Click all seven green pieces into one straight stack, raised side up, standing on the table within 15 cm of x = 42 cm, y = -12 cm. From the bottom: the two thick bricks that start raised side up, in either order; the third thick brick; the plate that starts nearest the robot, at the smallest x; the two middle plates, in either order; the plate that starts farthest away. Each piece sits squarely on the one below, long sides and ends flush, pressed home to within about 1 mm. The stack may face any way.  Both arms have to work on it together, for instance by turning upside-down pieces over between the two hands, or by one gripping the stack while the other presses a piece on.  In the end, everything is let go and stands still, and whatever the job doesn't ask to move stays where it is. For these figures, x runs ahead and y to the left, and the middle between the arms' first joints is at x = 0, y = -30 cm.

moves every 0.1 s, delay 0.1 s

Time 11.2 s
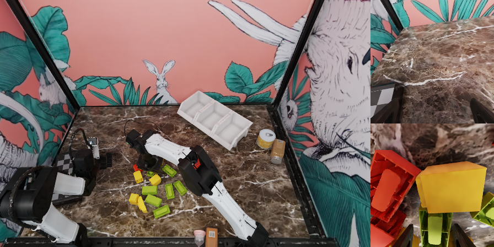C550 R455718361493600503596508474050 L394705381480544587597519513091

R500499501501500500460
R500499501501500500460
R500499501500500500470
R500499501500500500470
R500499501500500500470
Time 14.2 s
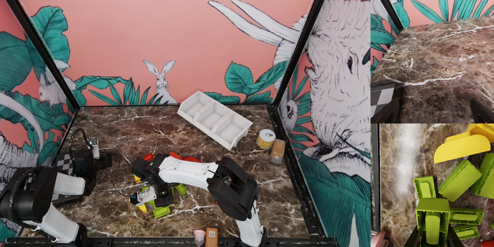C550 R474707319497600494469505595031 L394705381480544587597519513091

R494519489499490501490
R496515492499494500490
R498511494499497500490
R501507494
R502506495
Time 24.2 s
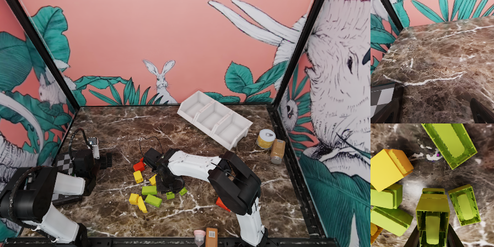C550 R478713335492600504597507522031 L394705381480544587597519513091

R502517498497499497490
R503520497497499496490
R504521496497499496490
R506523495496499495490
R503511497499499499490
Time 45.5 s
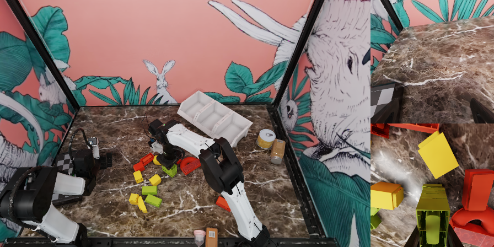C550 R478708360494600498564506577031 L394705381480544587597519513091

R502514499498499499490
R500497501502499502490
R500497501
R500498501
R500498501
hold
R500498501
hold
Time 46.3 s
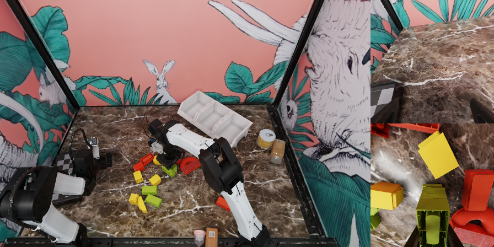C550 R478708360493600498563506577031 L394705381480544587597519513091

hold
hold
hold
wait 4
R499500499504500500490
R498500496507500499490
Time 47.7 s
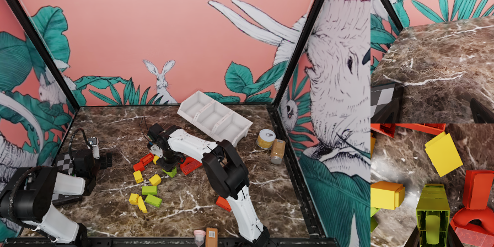C550 R477708358492599507561499579031 L394705381480544587597519513091

R500493497
R500492497
R500491497
R499498497
R499504498
R500512498498501500490
R500519498495501500490
R501523500492501500490
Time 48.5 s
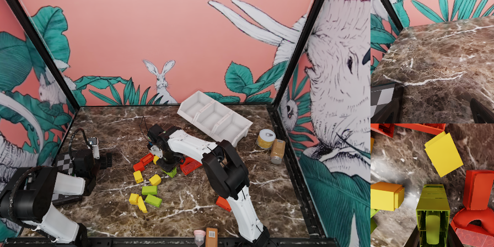C550 R477709359492599508562499579031 L394705381480544587597519513091

R500528499490501500490
R500530500490501499490
R499531500492500498490
R500514499494499497490
R500496499495499496490
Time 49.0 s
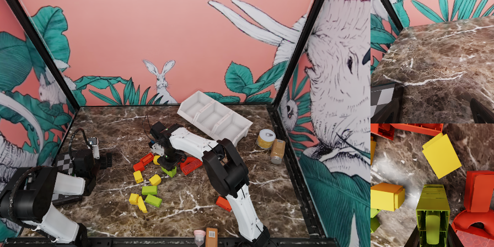C550 R477709359488599503562505578031 L394705381480544587597519513091

R500497499496499496490
R500497498497500496490
R503500496497500497490
R503502496497500497490
R502502497497500497490
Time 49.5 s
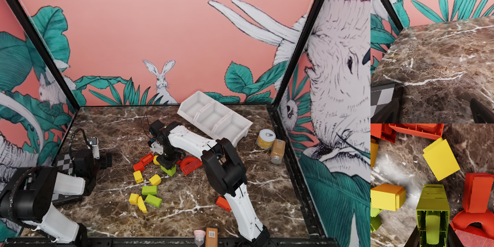C550 R477707360489599502562506578031 L394705381480544587597519513091

R501502497497500497490
R501502497497500497490
R501502498498500498490
R500502498498500498490
R500503498498500498490
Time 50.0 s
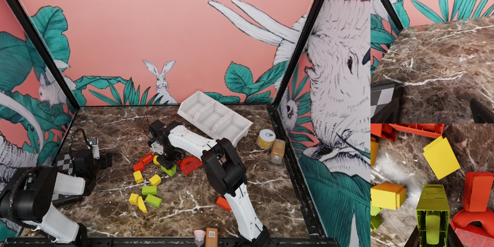C550 R477707360490599501562506578031 L394705381480544587597519513091

R500503498498500498490
R500503498498500498490
R500503498498500498490
R501503498498500498490
R500502499
R500501500499499499490
R499499501
hold
R500500501
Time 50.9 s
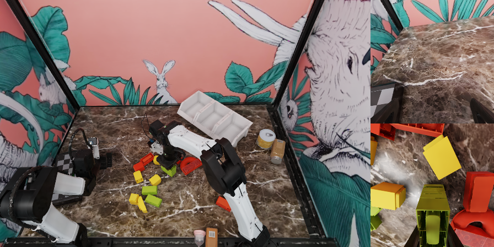C550 R477707360490600501562506578031 L394705381480544587597519513091

R500502500
R501505499
R501507499498499498490
R502514498497499497490
R503520497496499496490
R503523497495500495490
R504527496494500494490
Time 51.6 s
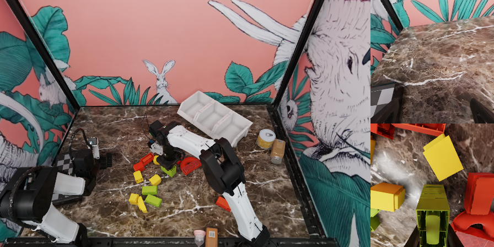C550 R477709360491600499561506579031 L394705381480544587597519513091

R505531495494500494490
R507534493493500493490
R504517496497500497490
R502500499501500500490
R502500499
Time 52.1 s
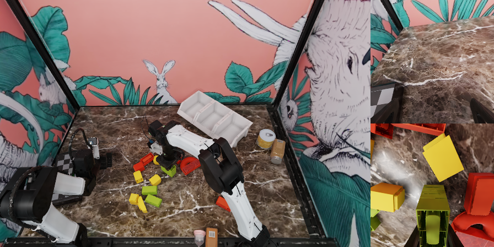C550 R477709360492600498561506579031 L394705381480544587597519513091

R502501498
R502501499
R502501499
R502501499
R502501499
R502501499
R502501499
R502501499
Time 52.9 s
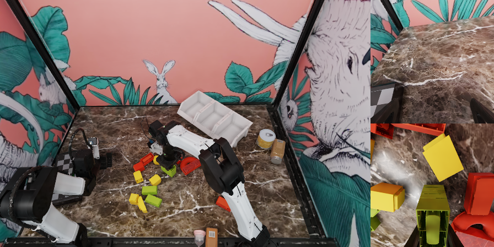C550 R477709360491600499561506579031 L394705381480544587597519513091

R502501499
R501501499
R501501499
hold
R501501499
R502490499501500500490
R502478498502500501490
R502458498505499505490 L504490497499504497500
R503439497508498508490 L509480494498508494500
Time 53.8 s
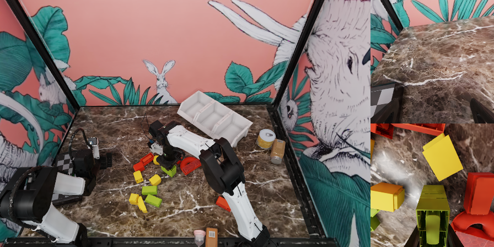C550 R477708360491600500561506579031 L394705381480545587597519512091

R504440497515491517490 L518460489496515487500
R505453495520484523490 L526447485494521482500
R504470495522479526490 L539449480489528476500
R495476503525476530490 L551462474484533473500
R485474511529474534490 L562487468479537471500
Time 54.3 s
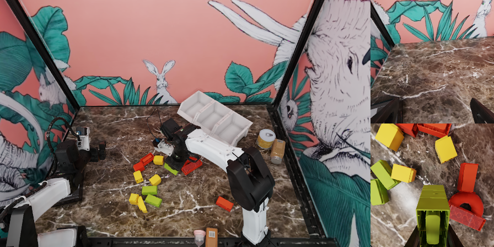C550 R485696354471595513548502588031 L401678378508542591600502491091

R482469512531473536490 L568499464477539469500
R480463512533472538490 L572505464479539468500
R479459510534471539490 L574501466482538468500
R480457508534470539490 L575499469485538468500
R481455506535470538490 L575496470487537468500
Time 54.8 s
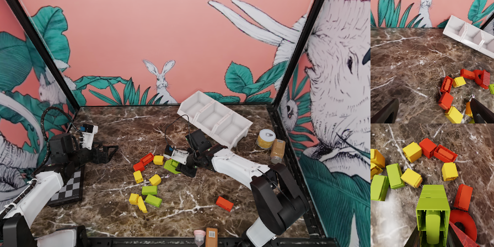C550 R486695353434572524524489597031 L424679368559548565581463454091

R483452504535470538490 L574490471489537467500
R486451500536469538490 L571485473491536467500
R488450497536469538490 L568484474492535467495
R490454495536469537490 L566484473492535468495
R492461492533471533490 L557485475493532471500
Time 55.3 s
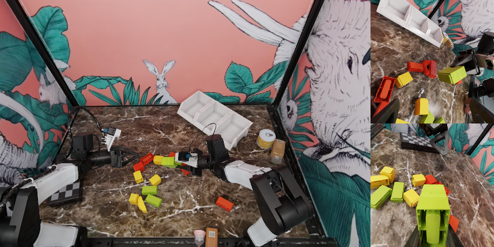C550 R485688354407532519506463593031 L452680359593527526537431438087

R495463491531473530490 L549483477495528474500
R497464491526478524490 L535481482498522479500
R498467491522482519490 L525480485501517483500
R499473491515487513490 L513480489503512489500
R499480493510491508490 L505484491504507493500
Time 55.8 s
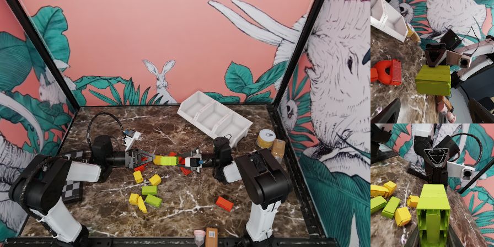C550 R484682352400504501499441581031 L466678355600504500503420440087

R500486496505495505490 L501488492503505496500
R500491499502497503490 L500494494502503498500
R500495500 L500500495500503499500
R500498501 L500502495
L500503496
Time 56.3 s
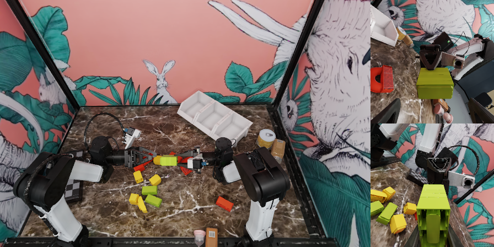C550 R484678351400500498499436577031 L467674354600500498499423436087

L500504496
L500505496
L500505496
R500500502 L501505496
R500498502 L501505496
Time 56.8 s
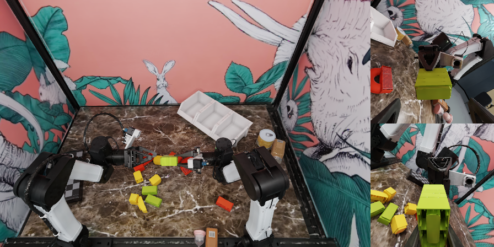C550 R485679351400500497498438578031 L467674354600500498498423436087

R500497502 L500505496
R499497502 L500505496
R499497502 L501505496
R499497502 L508507493497501501500
R499497502 L516509490497500501500
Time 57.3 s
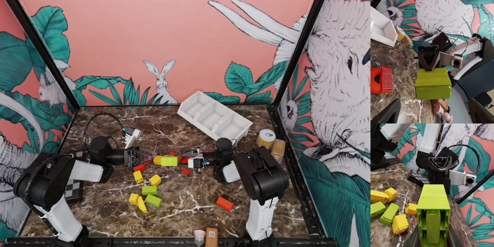C550 R485679351400499497498438579031 L467674353600500497498423436087

R499497502 L522510490497499501500
R499497502 L522508493497498501500
R499498502 L515506499498496501500
L513506502498496501500
L511507503498496501500
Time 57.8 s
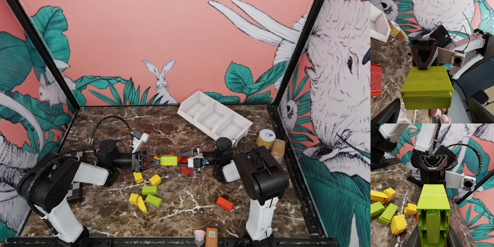C550 R485678351400499497498437578031 L475675349600500496497422437087

L512507503498497501500
L510506503498498502500
L509505504
L509503505
L510501505
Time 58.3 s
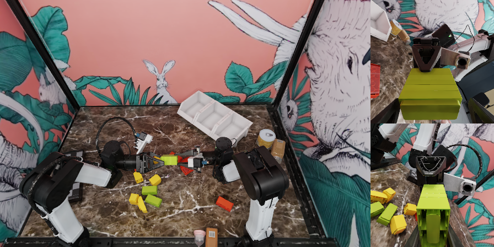C550 R484678351400499497498437578031 L478676349600501497499421439087

L510502504
L507503504
L505503504
L503503505
L503503504
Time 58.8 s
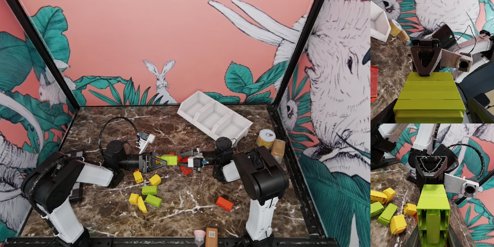C550 R484678351400499497498437578031 L480676349600501497499421439087

L502502504
L502503503
L502503503
L502502503
L502502503
L502503503
L502503503
L502502503
L502502503
L502502503501499500460
L502502503501499500460
L502502503501500500460
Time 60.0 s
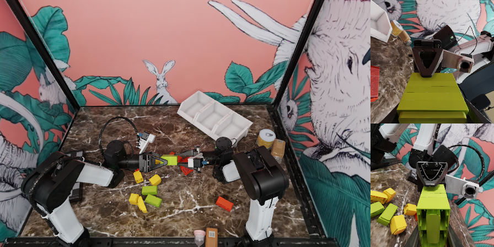C550 R485678351400499496498437577031 L480677350600502499501420440063

L502500502502500500460
L502500502502500500460
L502500502502500500460
R500501500500501499524 L502500502
R500501500500501499524 L502500502
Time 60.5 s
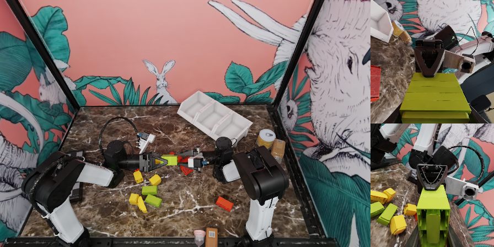C550 R485678351400499496498437577032 L480677350600502499501420440063

R501501500500501500521 L502500502
L502500501
R501497499
R500498498
R500498498
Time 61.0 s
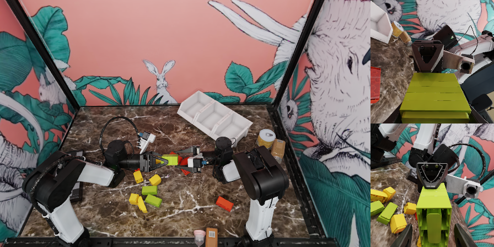C550 R485679352400500497498437578053 L481677350600502498500421438063

R500498498
R512499499 L489502499499500502490
R524499499 L477503498499499505490
R545498498500503500500 L473508491497497517490
R561496493499505500500 L472511482496496527490
R568486487501514500500 L477517472493496537490
R569478482503522500500 L478530471490494544490
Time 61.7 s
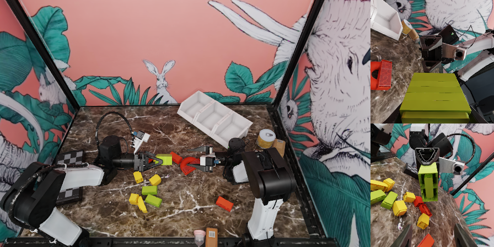C550 R503679355401500511509439579053 L474675349599517504515424437063

R559477480503525500500 L476543467486492551490
R551481484501524500500 L472547462484491555490
R537490490499519500500 L468544461485490557490
R528495494496515501500 L464541464487490555490
R514500495496509501500 L461539467488489554490
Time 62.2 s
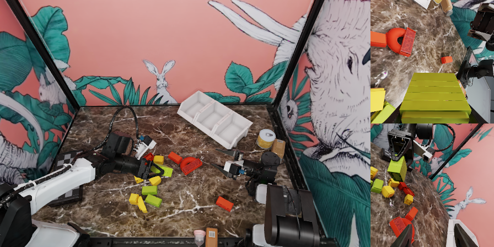C550 R524670350409499541532434568053 L471684339574567506560440447063

R506503496496504501500 L459535470489488552490
R501504497497501501500 L461531473490487550490
R500503497 L460528475491486549490
R500502497 L465527479492486542490
R500502497 L471525482494487536490
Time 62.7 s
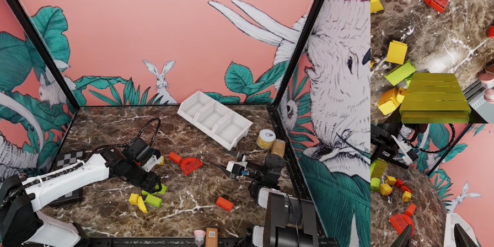C550 R525671349410500544534436569053 L465695329526597502586478455063

R500502497 L478521487496489525490
R500502497 L485516491497492516490
R500502497 L487508495498493509490
R500501497 L489503497499494506490
R501500498 L490501497499496505490
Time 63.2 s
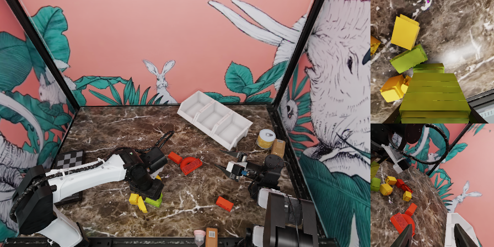C550 R525672349410500544534437569053 L463701327508600501592493460063

L490501496499496505490
R500498499 L490501496498497505490
R500498499 L491501496498497504490
R500498499 L491501496498497504490
R500498498 L491500496498497504490
R500498498 L491500496498497504490
R500498499 L491500496498497504490
R499498498 L491500496498497504490
R499498498 L491500496498497504490
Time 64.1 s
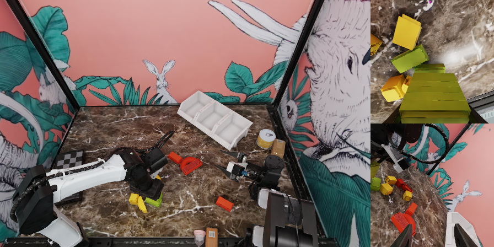C550 R525672349411500545535437569053 L462701327507600501592494461063

R499498498 L492500497499497504490
R499498499 L494500498499498503490
R499498499 L496500499
R500498499 L498500499
R500498499
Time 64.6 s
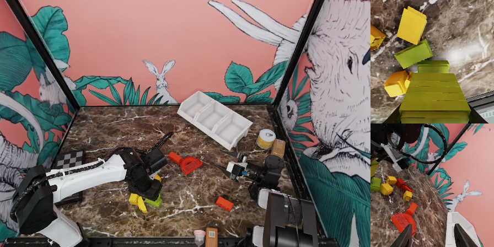C550 R525672349411500545535437570053 L460701326504600500593496463063

R499498499
R499498499
R499498499 L502503502
R500498499 L505505503501500499490
R500498499 L505508503500500500490
R499498499 L505510503500500500490
R499498499 L503513501499500502490
R499498499 L501514500498501503490
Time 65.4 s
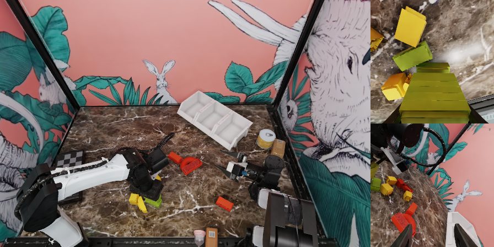C550 R525672349411500545535437570053 L461704326502600499593497463063

R500498499 L500513499498501503490
R500498499 L500511499498501502490
L499512499498501503490
L499514498497501503490
L497517497496500505490
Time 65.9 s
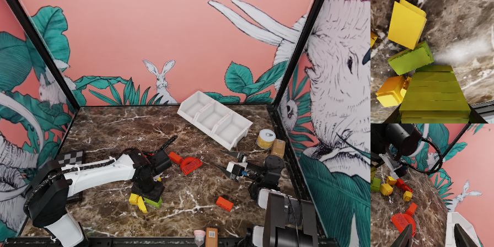C550 R525671349411500545535437570053 L461707326499600496593500463063

L495521496495500506490
L494523495495500506490
L493523494495501506490
L495511495498500502490
L497499498502500498490
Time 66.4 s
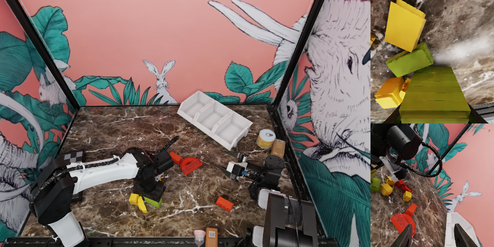C550 R525671349411500545535437569053 L461708327497600494593501463063

L497499497
L497500498
L498500498
L498500498
L498500498
L498500498
L498500498
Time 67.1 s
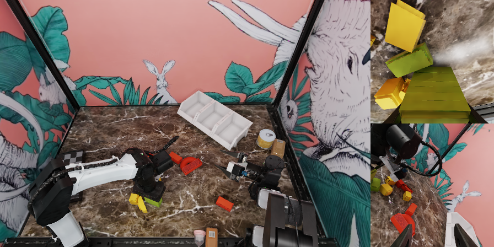C550 R525671349411500545535437569053 L462708327498600496593500463063

L498500498
hold
hold
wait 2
L499489499500501499490
L500479499501501497490
